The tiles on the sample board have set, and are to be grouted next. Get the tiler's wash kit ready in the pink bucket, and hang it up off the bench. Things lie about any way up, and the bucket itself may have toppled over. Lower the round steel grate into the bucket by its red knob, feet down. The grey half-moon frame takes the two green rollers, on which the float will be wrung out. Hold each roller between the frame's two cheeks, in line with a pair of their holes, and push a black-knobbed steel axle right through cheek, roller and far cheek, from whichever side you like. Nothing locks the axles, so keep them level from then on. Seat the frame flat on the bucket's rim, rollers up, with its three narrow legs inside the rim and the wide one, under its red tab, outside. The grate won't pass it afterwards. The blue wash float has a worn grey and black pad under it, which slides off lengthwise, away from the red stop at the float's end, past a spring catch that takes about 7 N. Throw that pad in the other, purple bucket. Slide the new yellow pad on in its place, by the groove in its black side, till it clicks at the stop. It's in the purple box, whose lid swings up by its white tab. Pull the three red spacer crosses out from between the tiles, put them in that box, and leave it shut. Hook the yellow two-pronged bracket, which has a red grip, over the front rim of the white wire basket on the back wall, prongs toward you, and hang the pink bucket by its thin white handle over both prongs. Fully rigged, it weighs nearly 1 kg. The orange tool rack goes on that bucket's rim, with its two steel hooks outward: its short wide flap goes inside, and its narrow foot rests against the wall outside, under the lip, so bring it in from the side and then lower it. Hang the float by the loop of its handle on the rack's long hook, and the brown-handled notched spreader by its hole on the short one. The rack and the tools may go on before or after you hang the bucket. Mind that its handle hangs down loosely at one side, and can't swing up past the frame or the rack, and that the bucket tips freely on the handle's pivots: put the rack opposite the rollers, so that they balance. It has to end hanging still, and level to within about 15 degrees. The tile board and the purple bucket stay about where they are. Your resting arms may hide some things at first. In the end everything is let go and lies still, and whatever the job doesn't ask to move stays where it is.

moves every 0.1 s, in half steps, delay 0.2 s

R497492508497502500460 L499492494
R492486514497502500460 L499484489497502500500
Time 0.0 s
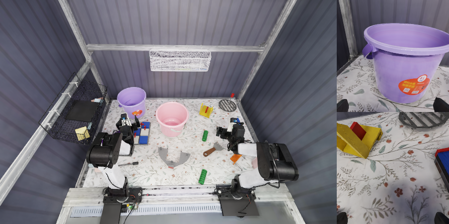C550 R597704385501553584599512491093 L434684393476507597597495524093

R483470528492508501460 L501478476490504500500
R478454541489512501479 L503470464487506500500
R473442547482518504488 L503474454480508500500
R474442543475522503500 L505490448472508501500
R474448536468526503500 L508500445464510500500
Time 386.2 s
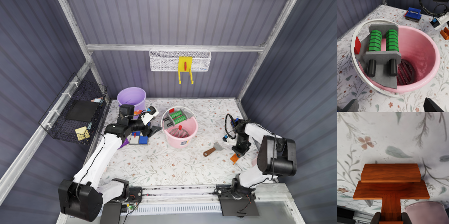C550 R612708337520595476575500566022 L487655359575547546549506413074

R495422516509494502490 L522480482555526498500
R491418521513492503490 L521478483558528497500
R482428536519484508490 L522476484559528496500
R475440551526480513490 L521478483559528496500
R467446568533472516490 L520478480561528497500
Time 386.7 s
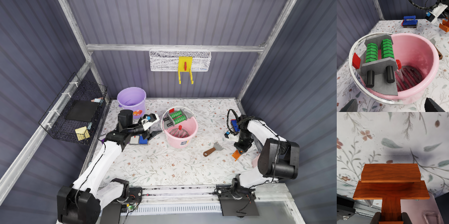C550 R613697341521596481574497567022 L490654357582533547538530413074

R459446582542468518490 L520474480561528497500
R454442591548464520490 L520474478561528497500
R450436596552464518490 L520476478561528497500
R449430597552462518490 L517478478561526497500
R445424596553462516490 L517480478561526497500
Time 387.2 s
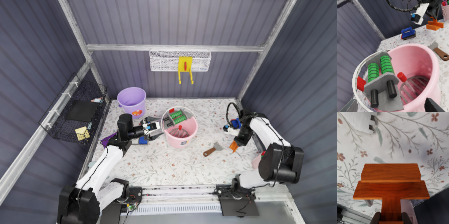C550 R609691350515599500564490577022 L493653355588520543527554420074

R458438574542472515490 L514484483545520497500
R454430571543472513490 L512490484542520498500
R450424570544468515490 L512490481544520499500
R455430561541474512490 L510498485534516499500
R449418565546472513490 L511498483537516498500
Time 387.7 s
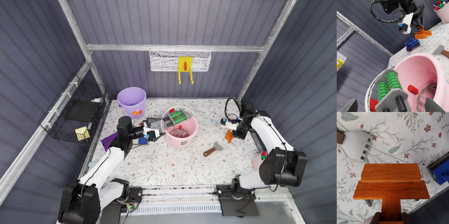C550 R603684362506598521551479584022 L495650352594506534518575436074

R444412565547468514490 L512498481541518499500
R450420560543474513490 L511500483534516499500
R444410558544472515490 L512500481536518500500
R438404556547468514490 L513498480541520499500
R445410551543472513490 L511502483533516500500
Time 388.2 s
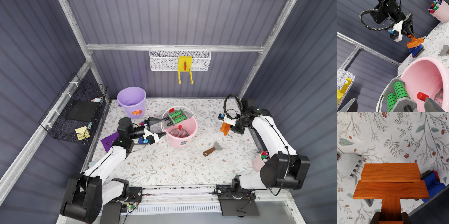C550 R596677369497593537540468586022 L497649350597499526513587453074

R439400549546470516490 L510504480534516499500
R433394547548468517490 L512502479538518500500
R438404540543470516490 L509504482531514499500
R430396537546468519490 L512502481534516499500
R426390533548466520490 L512498479540518498500
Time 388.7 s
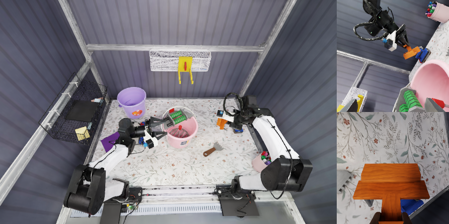C550 R589668375485586549529456585022 L499648349599494516510595472074

R432398528542470518490 L512502481531516499500
R425390525544468522490 L513500480534516499500
R420388518544464525490 L514494478540518498500
R426396513540468521490 L514496483532516497500
R417394506539466525490 L514494483534516499500
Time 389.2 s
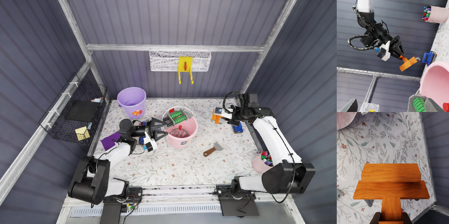C550 R580659378470576557521447582022 L500648346600492504509599491074

R410390498539464528490 L514492483535516497500
R418400497535466527490 L512492484530514498500
R413400488532464530490 L513496487526512500500
R408402481527462534490 L511496486526512500500
R416410480525466530490 L511496489521510499500
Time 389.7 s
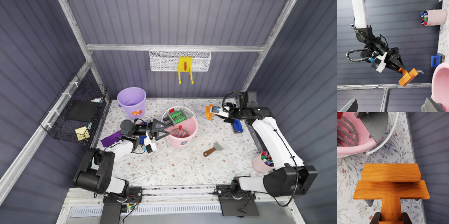C550 R567651378451565558513440579022 L502647344599491493510599512074

R412414469518466535490 L509502492513508500500
R408420461513466538490 L508506493507506501500
R422426464511470534490 L507504495504506501500
R421438455503470535490 L507504498
R418448449493468538490 L507502501
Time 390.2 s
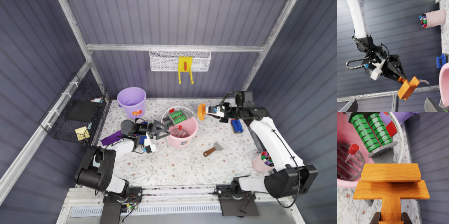C550 R553646373432556548507440580022 L502647342599492487510597522074

R429454454495472532490 L507502501
R430466447487470533490 L507502501
R429476442481470534490 L507502501
R440478450485474529490 L507504501493500499500
R438482446481474528490 L507504501493500499500
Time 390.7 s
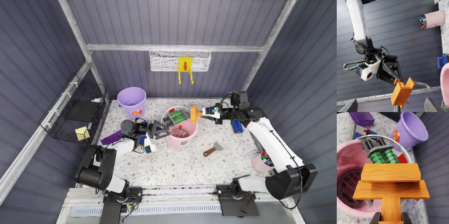C550 R544644366421550535504447585022 L502647342599493486511596524074

R438482443477474526490 L507504501493500499500
R445482450481476524490 L508504503493500499500
R451484452480478522490 L508506503492500501500
R458486457480480520490 L508506503490500500500
R456488455480480520490 L508504503490500500500
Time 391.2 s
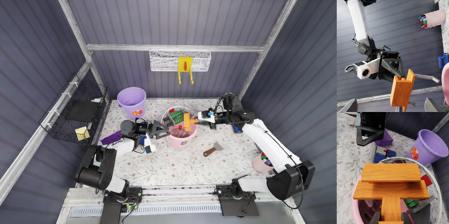C550 R535646357413546517497461592022 L502646342599493486511596526074

R463484463484482518490 L506504502490500500500
R467484467485484516490 L507504501490500500500
R472482471489486514490 L507504501490500500500
R473484469489486514490 L508504503489500501500
R475484470489486514490 L508504503489500501500
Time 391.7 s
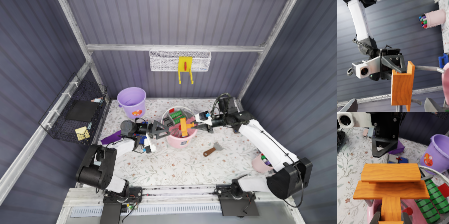C550 R530649352410544506493471596022 L502647342599492486511596526074

R474482472489486514490 L508504503489500501500
R477480477493488512490 L507504501490500500500
R479482476493488512490 L507502501492500501500
R480482474493488512490 L507502501492500501500
R480482477493488512490 L506504502492500501500
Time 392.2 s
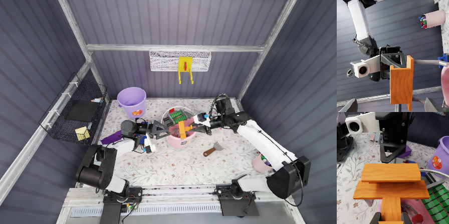C550 R528650349410543501490477597022 L502647342599492486511596525074

R482480481496490512490 L507502501493500499500
R484478485496492512490 L507500501493500499500
R485478486497492510490 L507500501493500499500
R485476486499492512490 L507502501492500501500
R485476486499492512490 L507502501492500501500
